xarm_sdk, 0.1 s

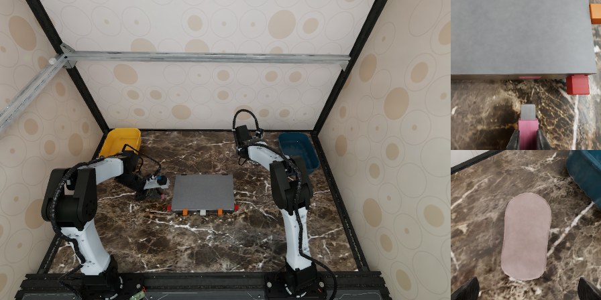R 525 -210 77, 56 -33 -76, -50 -87 1, 87. L 325 203 43, -2 -59 -81, -100 1 2, 15. Camera -129 -50 875, 65 -2 -76, -1 -100 2
right.set_servo_cartesian([524.9, -209.8, 76.7, 179.4, -40.6, -29.7])
right.set_gripper_position(801)
left.set_servo_cartesian([324.6, 202.9, 42.6, 178.8, -36.1, -89.8])
left.set_gripper_position(135)

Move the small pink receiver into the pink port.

right.set_servo_cartesian([524.9, -209.8, 76.7, 179.5, -40.7, -29.8])
right.set_gripper_position(809)
left.set_servo_cartesian([324.6, 201.3, 43.0, 178.9, -36.3, -89.9])
left.set_gripper_position(0)
